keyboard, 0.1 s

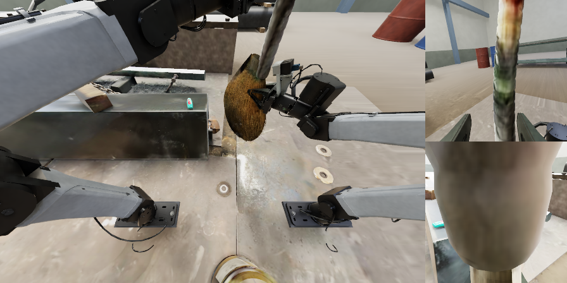R 144 234 406, -78 -2 63, 63 -2 78, 26. L 81 -18 362, 86 -21 46, 49 10 -87, 49. Camera 602, 0 80 60, 100 0 0

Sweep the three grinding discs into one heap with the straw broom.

R> a1 f1 e1 x26 L> a9 f6 w5 q1 j2 x1
